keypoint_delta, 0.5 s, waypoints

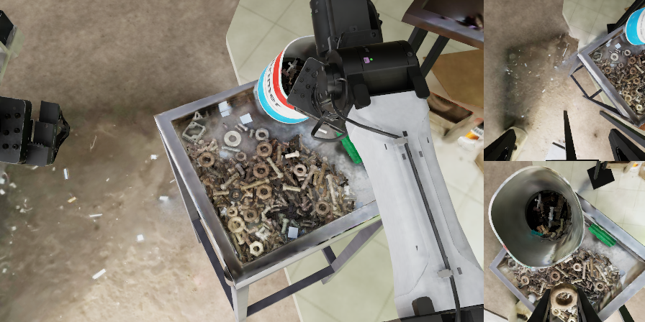R 115 599 349, -1 91 41, 89 20 -41, 27. L -258 500 265, 10 88 47, 98 -2 -19, 95. Camera 802, 0 92 40, 100 0 0

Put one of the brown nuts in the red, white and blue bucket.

R505504572508500498464487531
